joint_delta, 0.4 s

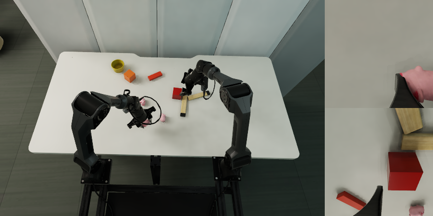R joints 17 125 -88 23 51 101, 422 -119 95, 6 37 -93, -99 17 1, 78. L joints -33 108 -48 -28 26 -43, 231 84 54, -5 -26 -97, 55 -82 19, 41. Camera -189 25 1021, 47 -3 -88, -2 -100 2

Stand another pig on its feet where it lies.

R500500500500500500499 L633550403453748546499
